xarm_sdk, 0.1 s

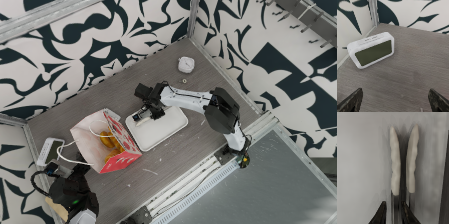R 380 -52 30, 3 25 -97, 100 -3 3, 23. L 376 371 98, 87 21 -44, 25 -97 4, 92. Camera 149 -1 750, 26 -18 -95, -56 -83 0
right.set_servo_cartesian([379.9, -52.3, 29.9, 178.5, -14.5, 88.6])
right.set_gripper_position(210)
left.set_servo_cartesian([376.5, 371.4, 97.6, 175.5, -63.5, 18.7])
left.set_gripper_position(850)

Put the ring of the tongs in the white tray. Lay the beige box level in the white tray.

right.set_servo_cartesian([374.6, -61.1, 60.4, 181.0, -15.0, 87.8])
right.set_gripper_position(219)
left.set_servo_cartesian([349.3, 388.1, 108.6, 175.6, -47.9, 20.6])
